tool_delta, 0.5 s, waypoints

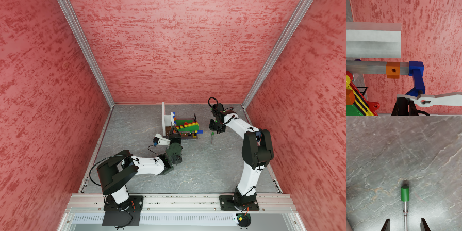R 299 805 554, 10 95 31, 96 0 -29, 34. L 12 653 455, -5 -3 100, 1 -100 -3, 11. Camera 892, 1 77 64, 100 -1 0

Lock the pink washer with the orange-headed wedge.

R500500500500500500501 L499500506500500500489
